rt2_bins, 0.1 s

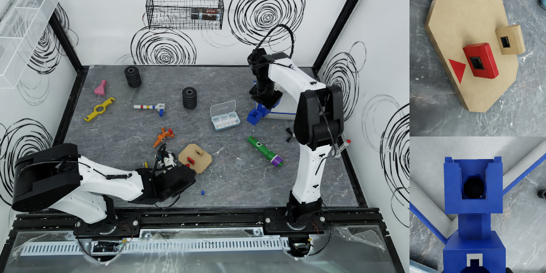R 412 -250 124, 18 -25 -95, -72 -69 5, 40. L 155 42 47, 57 -44 -70, 28 -70 66, 34. Camera -196 20 860, 53 -4 -85, -3 -100 3

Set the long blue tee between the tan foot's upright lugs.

0 122 135 127 128 128 140 179 128 128 128 128 128 128 163
